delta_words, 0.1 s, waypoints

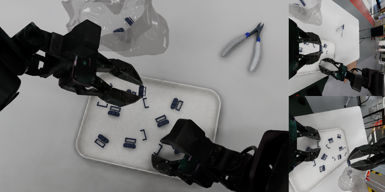R -25 833 208, -60 71 37, 52 0 85, 32. L -68 736 312, 73 69 -6, -7 -1 -100, 27. Camera 852, -7 92 37, 100 7 0

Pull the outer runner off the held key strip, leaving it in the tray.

R left 1 up 6 away 1 tipnear 2 cw 4 tipright 1 open 4 L left 10 up 20 away 37 tipaway 1 ccw 9 tipleft 1 close 11
